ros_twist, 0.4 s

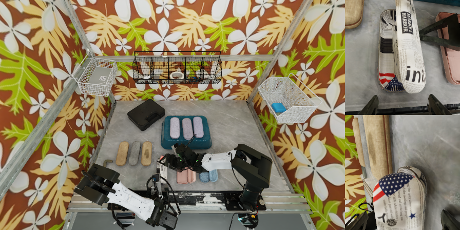R 183 111 47, 11 79 -60, 0 -61 -79, 91. L 66 132 44, 73 -11 -67, -2 -99 14, 59. Camera -117 63 864, 64 1 -77, 0 -100 -1

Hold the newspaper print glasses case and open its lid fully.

right_twist: {linear: {x: 0.006, y: 0.004, z: -0.008}, angular: {x: -0.45, y: -0.03, z: -0.01}}
right_gripper: {position: 0.092}
left_twist: {linear: {x: 0.018, y: 0.045, z: 0.025}, angular: {x: -0.38, y: 0.23, z: 0.14}}
left_gripper: {position: 0.028}
